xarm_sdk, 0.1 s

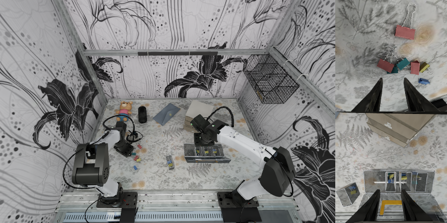R 269 -139 140, 29 0 -96, -1 -100 0, 44. L 250 301 39, 2 -6 -100, -53 -85 4, 43. Camera -123 51 882, 64 0 -76, -1 -100 0
right.set_servo_cartesian([268.6, -139.4, 140.5, -179.9, -16.9, -0.4])
right.set_gripper_position(406)
left.set_servo_cartesian([249.8, 300.7, 39.2, 177.5, -2.8, -32.0])
left.set_gripper_position(394)

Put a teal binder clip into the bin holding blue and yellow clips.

right.set_servo_cartesian([268.7, -139.3, 140.4, -179.9, -16.9, -0.4])
right.set_gripper_position(405)
left.set_servo_cartesian([253.9, 302.6, 17.4, 176.4, -0.5, -32.4])
left.set_gripper_position(398)
